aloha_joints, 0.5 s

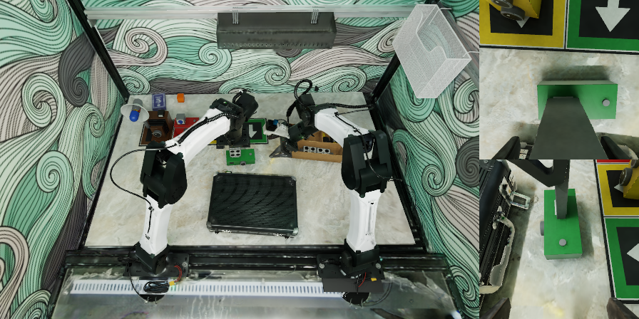R joints 14 123 96 -52 -45 -74, 407 -74 91, -4 72 -69, 100 5 -2, 75. L joints -35 121 111 -68 -11 -38, 393 67 121, 27 3 -96, 6 -100 -2, 63. Camera -136 26 888, 52 2 -85, 1 -100 -2
[-0.609, 2.110, 1.934, -1.183, -0.189, -0.660, 0.69, 0.251, 2.152, 1.678, -0.901, -0.792, -1.286, 0.83]

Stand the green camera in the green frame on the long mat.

[-0.553, 2.029, 2.124, -1.475, -0.097, -0.521, 0.70, 0.280, 2.176, 1.653, -0.788, -0.784, -1.233, 0.83]
